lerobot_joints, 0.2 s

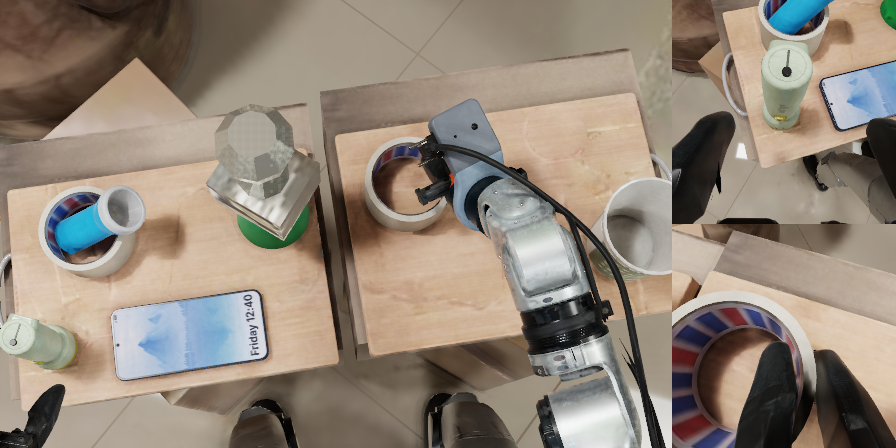R joints -38 -10 3 25 6 56 12, 409 -114 73, 68 21 -70, 30 -95 0, 13. L joints 16 50 35 -14 -20 54 -53, 241 310 134, 71 -25 -66, -30 -95 3, 75. Camera 150 31 920, 24 -4 -97, -15 -99 0
{"right_j1.pos": -38.2, "right_j2.pos": -10.2, "right_j3.pos": 2.9, "right_j4.pos": 24.9, "right_j5.pos": 6.1, "right_j6.pos": 56.4, "right_j7.pos": 11.6, "right_grip.pos": 17, "left_j1.pos": 16.2, "left_j2.pos": 50.3, "left_j3.pos": 34.7, "left_j4.pos": -14.3, "left_j5.pos": -19.8, "left_j6.pos": 53.6, "left_j7.pos": -52.9, "left_grip.pos": 99}

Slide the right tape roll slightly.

{"right_j1.pos": -38.2, "right_j2.pos": -10.2, "right_j3.pos": 2.9, "right_j4.pos": 24.9, "right_j5.pos": 6.1, "right_j6.pos": 56.4, "right_j7.pos": 11.6, "right_grip.pos": 0, "left_j1.pos": 16.5, "left_j2.pos": 50.7, "left_j3.pos": 35.6, "left_j4.pos": -13.4, "left_j5.pos": -19.4, "left_j6.pos": 52.6, "left_j7.pos": -53.0, "left_grip.pos": 100}
